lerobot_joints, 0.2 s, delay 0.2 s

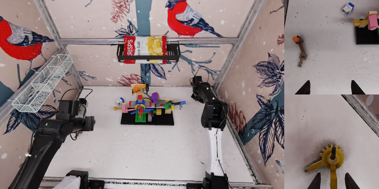R joints -4 150 135 -54 26 32, 575 -417 27, 29 -46 -84, -68 -72 15, 35. L joints -3 53 59 -58 -2 -3, 249 294 217, 61 0 -79, 0 -100 0, 60. Camera -120 -6 802, 70 4 -72, 3 -100 -2
{"right_j1.pos": -3.7, "right_j2.pos": 149.9, "right_j3.pos": 135.0, "right_j4.pos": -53.7, "right_j5.pos": 26.1, "right_j6.pos": 31.9, "right_grip.pos": 38, "left_j1.pos": -3.0, "left_j2.pos": 53.2, "left_j3.pos": 59.1, "left_j4.pos": -57.9, "left_j5.pos": -1.9, "left_j6.pos": -3.1, "left_grip.pos": 65}

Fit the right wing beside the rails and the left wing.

{"right_j1.pos": -3.6, "right_j2.pos": 149.4, "right_j3.pos": 134.2, "right_j4.pos": -53.3, "right_j5.pos": 25.6, "right_j6.pos": 31.7, "right_grip.pos": 37, "left_j1.pos": -3.0, "left_j2.pos": 53.2, "left_j3.pos": 59.1, "left_j4.pos": -57.9, "left_j5.pos": -1.9, "left_j6.pos": -3.1, "left_grip.pos": 65}
